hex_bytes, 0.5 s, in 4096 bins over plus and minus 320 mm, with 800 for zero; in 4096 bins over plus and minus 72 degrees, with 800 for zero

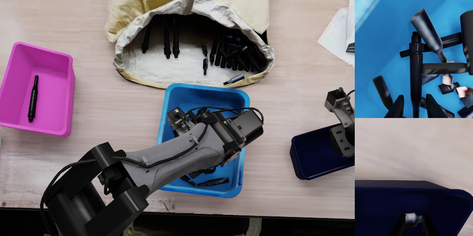R 392 764 235, 2 100 4, 95 -3 30, 23. L 42 769 210, -16 97 19, 81 2 59, 32. Camera 812, 0 93 37, 100 0 0

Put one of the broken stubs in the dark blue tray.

7FF7F98058037FA809FFF7F880181A800800800A8B
